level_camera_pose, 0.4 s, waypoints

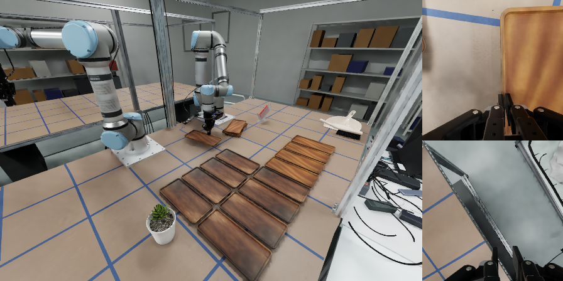R -967 243 790, -1 100 -1, -27 1 96, 22. L -15 542 1052, 0 100 1, -55 1 -83, 6. Camera 592, 0 50 87, 100 0 0
R258561448499600499473501596022 L496635513500600501445501417006

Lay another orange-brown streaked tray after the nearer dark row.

L526633490499600500438500422000
